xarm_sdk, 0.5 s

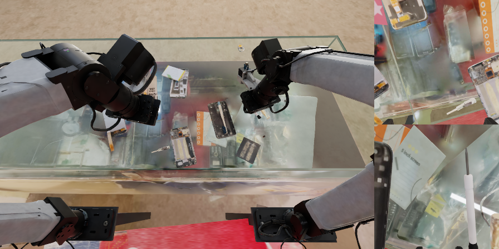R 347 -223 52, 15 5 -99, 35 -94 1, 28. L 275 116 143, 30 -6 -95, -21 -98 0, 77. Camera 31 -18 559, 45 2 -89, 0 -100 -2
right.set_servo_cartesian([346.6, -223.3, 52.0, 179.6, -9.0, 20.4])
right.set_gripper_position(248)
left.set_servo_cartesian([274.6, 116.2, 143.4, -179.9, -17.9, -12.3])
left.set_gripper_position(689)

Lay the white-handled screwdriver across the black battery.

right.set_servo_cartesian([349.4, -249.6, 60.9, 179.8, -10.4, 27.1])
left.set_servo_cartesian([274.5, 116.2, 143.4, -179.9, -18.0, -12.4])
left.set_gripper_position(698)
